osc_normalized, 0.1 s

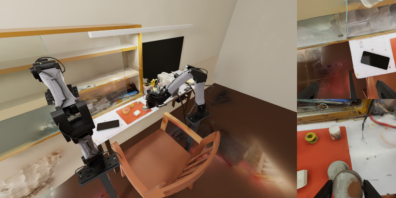R 278 -87 65, 76 2 -64, 3 -100 0, 49. L 273 444 307, 48 0 -88, 0 -100 0, 90. Camera -402 326 689, 70 -42 -58, -51 -86 0

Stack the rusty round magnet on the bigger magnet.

[0.022, 0.033, -0.009, 0.004, -0.003, 0.000, 0.17, 0.000, 0.000, 0.000, 0.000, 0.000, 0.000, -0.96]
